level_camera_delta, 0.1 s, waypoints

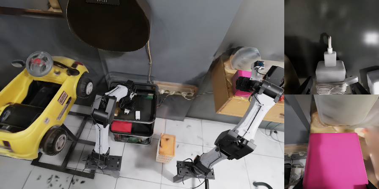R 540 624 505, 17 64 75, 98 0 -22, 69. L -97 970 536, 1 100 -1, 95 -1 -31, 60. Camera 992, 1 83 56, 100 -1 0

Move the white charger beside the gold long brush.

R498502496500501502489 L499499500500501500499
